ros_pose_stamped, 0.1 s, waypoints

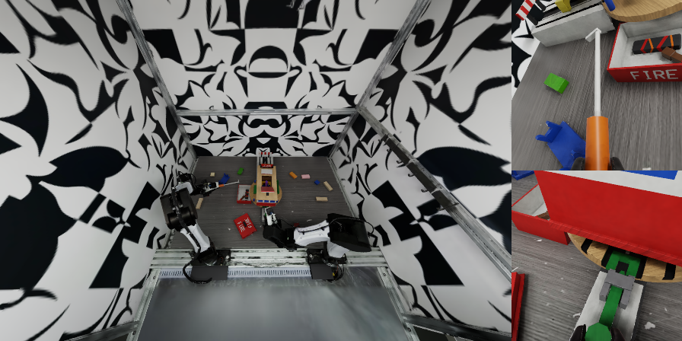R 195 6 74, 82 31 -48, 35 -94 0, 15. L 384 316 112, 47 -75 -47, -84 -21 -50, 15. Camera -116 79 904, 62 -1 -78, -1 -100 1
right_pose: {position: {x: 0.1950, y: 0.0063, z: 0.0739}, orientation: {x: -0.847, y: -0.154, z: -0.501, w: 0.090}}
right_gripper: {position: 0.0149}
left_pose: {position: {x: 0.3836, y: 0.3162, z: 0.1122}, orientation: {x: 0.594, y: -0.619, z: 0.502, w: 0.104}}
left_gripper: {position: 0.0154}

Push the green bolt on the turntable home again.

right_pose: {position: {x: 0.2084, y: 0.0062, z: 0.0760}, orientation: {x: -0.843, y: -0.151, z: -0.506, w: 0.096}}
right_gripper: {position: 0.0106}
left_pose: {position: {x: 0.3837, y: 0.3158, z: 0.1129}, orientation: {x: 0.593, y: -0.619, z: 0.503, w: 0.106}}
left_gripper: {position: 0.0000}
